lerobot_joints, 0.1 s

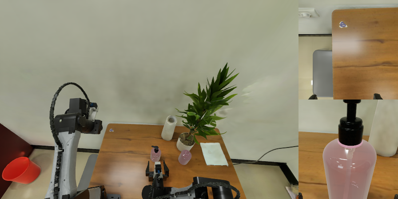R joints 85 113 43 28 77 41, 192 19 76, 98 8 -15, 9 -100 2, 89. L joints 12 78 98 -84 5 11, 277 354 302, 45 0 -89, 1 -100 0, 54. Camera -57 74 890, 69 1 -72, 5 -100 3
{"right_j1.pos": 84.9, "right_j2.pos": 112.9, "right_j3.pos": 42.5, "right_j4.pos": 27.5, "right_j5.pos": 76.8, "right_j6.pos": 40.8, "right_grip.pos": 95, "left_j1.pos": 11.8, "left_j2.pos": 77.6, "left_j3.pos": 98.3, "left_j4.pos": -84.4, "left_j5.pos": 5.3, "left_j6.pos": 10.5, "left_grip.pos": 58}

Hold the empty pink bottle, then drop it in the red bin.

{"right_j1.pos": 80.4, "right_j2.pos": 123.1, "right_j3.pos": 39.0, "right_j4.pos": 62.0, "right_j5.pos": 73.6, "right_j6.pos": 20.0, "right_grip.pos": 95, "left_j1.pos": 8.7, "left_j2.pos": 76.5, "left_j3.pos": 96.6, "left_j4.pos": -85.0, "left_j5.pos": 5.3, "left_j6.pos": 13.9, "left_grip.pos": 43}
